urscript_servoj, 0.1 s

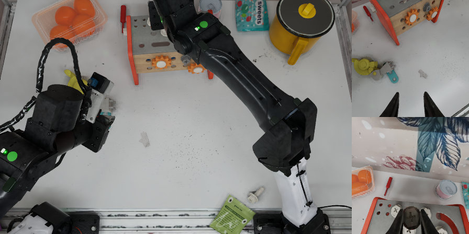R joints 39 129 129 -35 23 16, 530 27 255, 82 17 -54, 19 -98 -2, 22. L joints -29 57 58 -51 1 0, 239 165 228, 54 -33 -78, -51 -86 1, 32. Camera 12 10 876, 33 -1 -94, 0 -100 1
servoj([0.6726, 2.2526, 2.2527, -0.6039, 0.3981, 0.2765]) # right
rq_move(194) # right
servoj([-0.5147, 0.9888, 1.0096, -0.8950, 0.0121, 0.0042]) # left
rq_move(167) # left

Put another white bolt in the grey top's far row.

servoj([0.6604, 2.3199, 2.3113, -0.6406, 0.3712, 0.2647]) # right
rq_move(255) # right
